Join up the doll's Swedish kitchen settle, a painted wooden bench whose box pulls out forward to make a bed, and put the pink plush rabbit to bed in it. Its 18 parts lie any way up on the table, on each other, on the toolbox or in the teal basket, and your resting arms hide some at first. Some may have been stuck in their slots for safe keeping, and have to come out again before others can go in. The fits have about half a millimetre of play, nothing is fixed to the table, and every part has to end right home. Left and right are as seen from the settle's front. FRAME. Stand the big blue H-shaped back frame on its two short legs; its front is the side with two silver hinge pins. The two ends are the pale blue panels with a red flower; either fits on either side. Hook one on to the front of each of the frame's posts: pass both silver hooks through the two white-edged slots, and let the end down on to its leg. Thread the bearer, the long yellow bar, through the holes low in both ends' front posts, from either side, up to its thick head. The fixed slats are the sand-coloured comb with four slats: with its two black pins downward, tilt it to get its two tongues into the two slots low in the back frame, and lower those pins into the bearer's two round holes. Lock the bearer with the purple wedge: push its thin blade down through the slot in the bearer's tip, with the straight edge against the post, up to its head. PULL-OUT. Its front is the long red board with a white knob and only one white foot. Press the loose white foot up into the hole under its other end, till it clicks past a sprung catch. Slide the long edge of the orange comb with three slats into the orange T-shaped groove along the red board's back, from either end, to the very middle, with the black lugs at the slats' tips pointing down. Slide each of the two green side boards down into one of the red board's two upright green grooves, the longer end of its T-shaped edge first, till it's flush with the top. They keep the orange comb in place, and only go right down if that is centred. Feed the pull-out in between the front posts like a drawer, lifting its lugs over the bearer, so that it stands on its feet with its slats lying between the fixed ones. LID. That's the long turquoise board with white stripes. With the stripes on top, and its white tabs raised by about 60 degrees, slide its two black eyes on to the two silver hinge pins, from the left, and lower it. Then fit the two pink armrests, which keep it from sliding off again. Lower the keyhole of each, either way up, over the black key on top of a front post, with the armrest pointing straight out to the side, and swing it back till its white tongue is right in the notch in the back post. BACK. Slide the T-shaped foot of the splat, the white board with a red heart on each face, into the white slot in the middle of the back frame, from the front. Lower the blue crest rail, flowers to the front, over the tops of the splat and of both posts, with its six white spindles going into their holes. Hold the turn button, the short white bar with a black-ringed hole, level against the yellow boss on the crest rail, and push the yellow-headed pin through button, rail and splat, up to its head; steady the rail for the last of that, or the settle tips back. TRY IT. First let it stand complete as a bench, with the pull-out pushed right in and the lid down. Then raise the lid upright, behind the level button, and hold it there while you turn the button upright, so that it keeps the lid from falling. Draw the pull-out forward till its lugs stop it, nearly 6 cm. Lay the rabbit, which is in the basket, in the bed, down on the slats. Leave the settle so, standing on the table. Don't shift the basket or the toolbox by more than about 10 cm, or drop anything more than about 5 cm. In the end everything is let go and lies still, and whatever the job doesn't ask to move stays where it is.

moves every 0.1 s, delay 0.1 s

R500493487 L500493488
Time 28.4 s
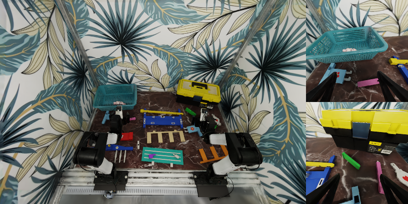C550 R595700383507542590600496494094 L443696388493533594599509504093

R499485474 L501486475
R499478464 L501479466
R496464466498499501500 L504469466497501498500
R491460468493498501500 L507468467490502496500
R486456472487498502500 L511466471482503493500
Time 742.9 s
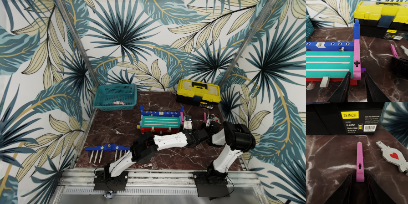C550 R613719378520554582597500476038 L557692360502551586600499498032

R501499502
hold
hold
R501500500500500500462
R500500500500500500462
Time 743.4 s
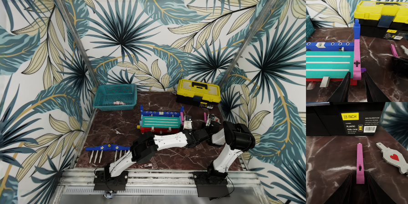C550 R613719379520554582597500476027 L557692360502551586600499498032

R501500500500500500484
R501500500500500500486
R501500500500500500486
R500500500500500500486
hold
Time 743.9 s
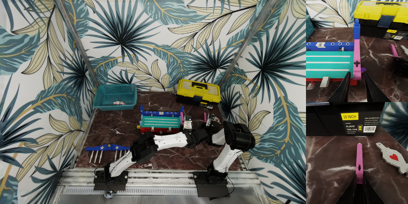C550 R614719379520554582597500476015 L557692360502551586600499498032

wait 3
R500491499 L500495492
R500483499 L501491483
R500475499 L501487476
R500469499 L501484471
R493466498499497500490 L484484479498498503500
R486466495497495501490 L467485489495495505500
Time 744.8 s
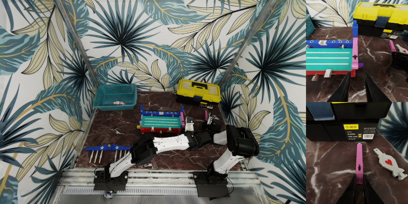C550 R614711379521552583597500476015 L558688353504552585600498497032

R480465494495492501490 L454485497493493507500
R482476493495493501490 L461493499494494507500
R479479492494492501490 L458502498491495508500
R477479490493492501490 L457509495489496510500
R475470491494490501490 L451508493487496510500
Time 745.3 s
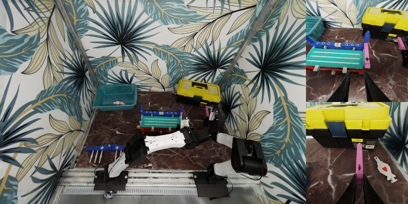C550 R610697379516552584598499482015 L547678352498556583600499504032

R480473494496492500490 L463506495490497508500
R479475493496492500490 L462504495490497506500
R476478490494491500490 L460506494489497506500
R472470490494489500490 L453507493488497507500
R479473492497492500490 L464507494490498506500
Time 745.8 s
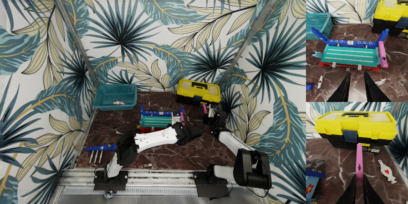C550 R603686379508554584600498491015 L532675351491564577600504508032

R478472491497491501490 L464507494490498506500
R475476489495490501490 L463509493489499506500
R470469489496488500490 L454510492488498507500
R476473491498490500490 L464508494490499506500
R474474489498490500490 L465507493490500505500
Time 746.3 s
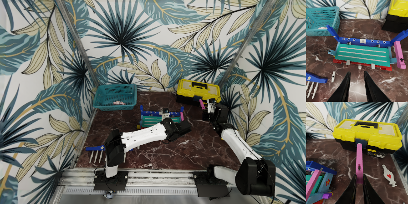C550 R595673379499555584600498502015 L517672351487570570599506513032

R472476488496489500490 L464509493489501505500
R465469488497486500490 L455511492488500506500
R474474490498489500490 L466509494490500505500
R472477488498488500490 L467509493491501504500
R468480486497487500490 L465511492490502504500
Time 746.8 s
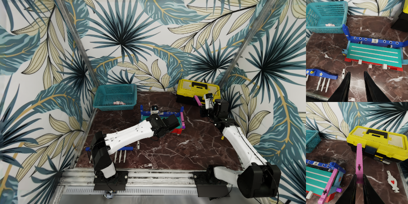C550 R586662379489556582599498515015 L502669350486575565599506515032

R460474486498484500490 L457511492489502504500
R470479489499487500490 L469508495491502503500
R470484489498487500490 L471508494492503503500
R467490488496486500490 L469511493491503503500
R458487488496482500490 L461512493490502503500
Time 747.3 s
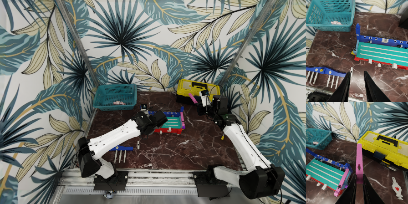C550 R575654377476555580595497530015 L488667349485579560599506516032

R468489490497486500490 L471509495492502502500
R469491489498486500490 L472509494492504502500
R466493488497485499490 L470511494492504502500
R458491488497483500490 L462511494491504502500
R468491489498486500490 L474509496493504501500
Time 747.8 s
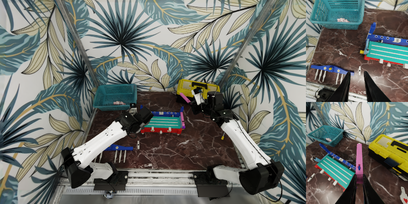C550 R562649376463557573588497547015 L472666348485582556598505518032

R469493488498486500490 L476510496494505501500
R467493488498485500490 L473512497493506501500
R459491488499482500490 L465512497493505500500
R469493489499486501490 L477509499495505499500
R470494488499486501490 L480509499496507499500
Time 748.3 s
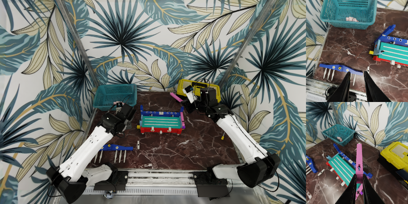C550 R550646375450557565579497562015 L456664347485583553598503522032

R467494487499485501490 L478512501496508499500
R458492487499482500490 L467512501496506498500
R468494488499486500490 L480509502497507499500
R469496487499486501490 L483509504498509498500
R468499486498485501490 L480511505498510498500
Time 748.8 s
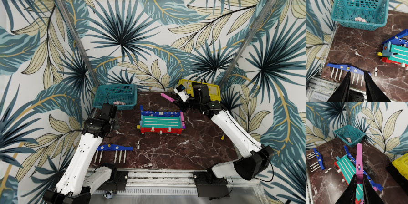C550 R538644374440557557567497574015 L442663345486584553597502523032

R460498486499482501490 L467512505499508497500
R468499487499485501490 L480510506500509498500
R469503486499485501490 L483510508501512498500
R467505486499484501490 L481511509502512498500
R460506487500482502490 L468511508503509497500
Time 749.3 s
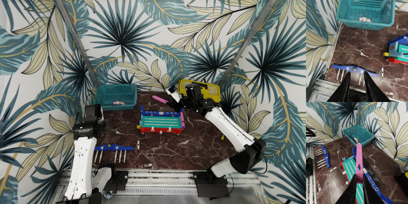C550 R526645373432557546554498584015 L429664344487584553597501523032

R468504488500485502490 L479510509503510498500
R468508488500486502490 L496508512502512498500
R466510489501485503490 L507509514501512498500
R459514488502482504490 L507509513500509497500
R469510490501486503490 L505509512500506497500
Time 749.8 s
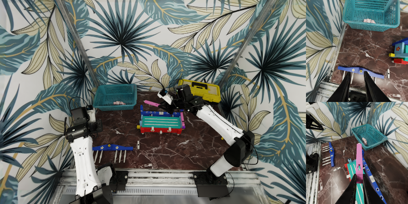C550 R514652371425557533539499592015 L420665343488582555598501521032

R472513490501487503490 L504509511500505497500
R472515490502487504490 L503509511500505497500
R467522489502485504490 L503508509500504498500
R474521488500487503490 L502504505
R476528488499488502490 L501501503
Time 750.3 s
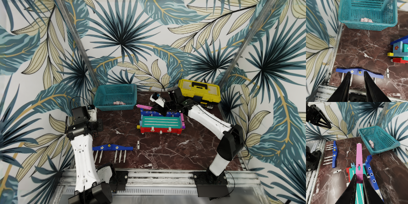C550 R503659371420555523526498597015 L421667345492583555599499517032

R477531487499488502490
R474535487499488502490
R479531487498489502490
R483527487498490502490
R486520489499492502490
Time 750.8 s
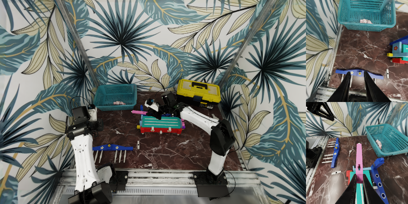C550 R496671371417554514516498599015 L421667346492582556599498516032

R487519488499492502490
R487520487499493501490
R490520487498493501490
R491517487498494500490
R493515488497494500490
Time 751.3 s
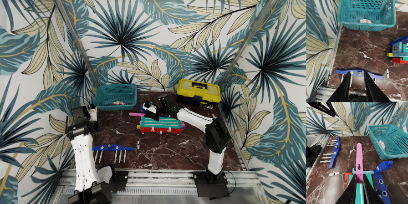C550 R492676371415552511511497599015 L422667346493582556599498516032

R493514488497494500490
R493515487497494500490
R493514487497495500490
R494511487497495500490
R496509487497496500490
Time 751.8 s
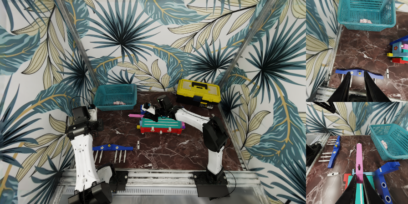C550 R490679371415552509508496600015 L422667346493582556599498516032

R497509488497496500490
R498509488496496500490
R498509488496496499490
R498510487496496499490
R499509489496497499490
